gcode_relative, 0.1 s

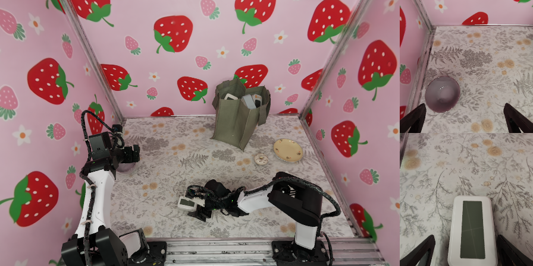R 173 108 30, 13 77 -62, 98 -18 -1, 79. L 339 377 229, 76 0 -65, 0 -100 0, 95. Camera -135 56 886, 65 2 -76, 0 -100 -2

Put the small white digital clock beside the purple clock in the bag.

T1 G91 G1 X1.2 Y4.6 Z-3.5 A0.0 B0.0 C0.0 S77.7
T2 G91 G1 X0.0 Y0.0 Z0.0 A0.0 B0.0 C0.0 S95.2
